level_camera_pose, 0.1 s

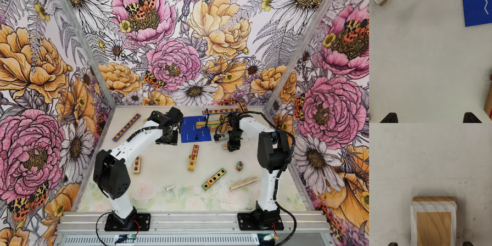R 288 842 518, -1 100 0, 11 0 99, 55. L -80 700 460, -3 95 31, 100 5 -5, 55. Camera 866, 1 77 64, 100 -1 0
R572711380499600500511500599055 L480675365497595531600505495055

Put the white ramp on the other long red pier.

R572712380499600500512500599056 L480674365498595533600504495055
